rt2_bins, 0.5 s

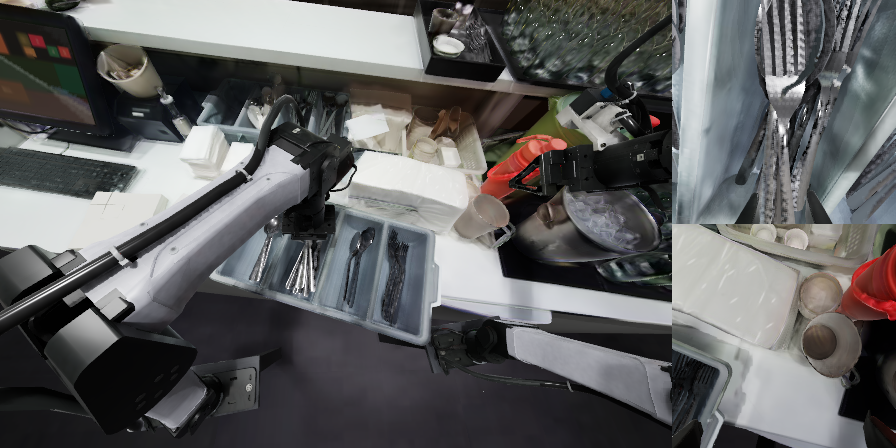R 270 -359 300, 46 -1 -89, -2 -100 1, 92. L 276 64 136, -2 1 -100, -10 -100 -1, 25. Camera 84 60 569, 45 -12 -88, -14 -99 7

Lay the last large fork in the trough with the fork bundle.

0 128 128 128 128 128 128 0 128 128 128 128 128 128 188
